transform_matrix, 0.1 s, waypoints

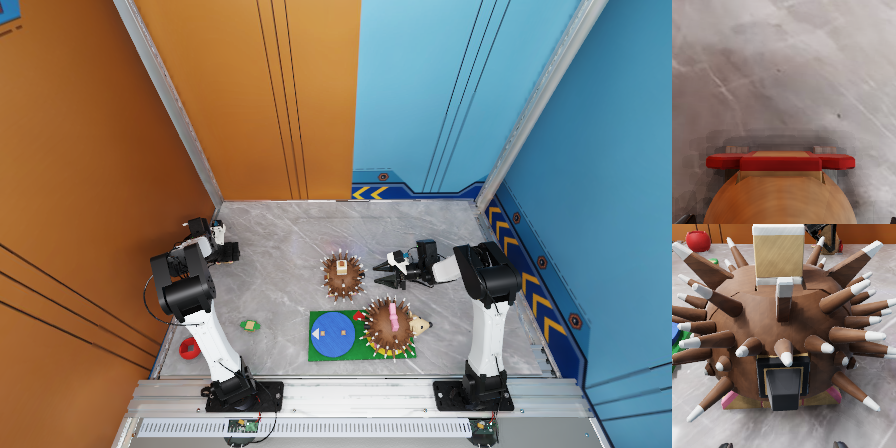R 350 -79 55, 0 98 -17, 100 0 1, 44. L 455 472 23, 49 3 -87, 9 -100 2, 88. Camera -124 56 884, 65 0 -76, 0 -100 -1
right matrix: -0.006 1.000 0.001 0.350 0.175 0.000 0.985 -0.079 0.985 0.006 -0.175 0.055; gripper: 0.044
left matrix: 0.868 0.090 0.489 0.455 0.088 -0.996 0.026 0.472 0.489 0.020 -0.872 0.023; gripper: 0.088

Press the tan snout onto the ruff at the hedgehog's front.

right matrix: -0.001 1.000 0.000 0.350 0.176 0.000 0.984 -0.079 0.984 0.001 -0.176 0.055
left matrix: 0.858 0.084 0.507 0.461 0.073 -0.997 0.041 0.477 0.509 0.002 -0.861 0.025
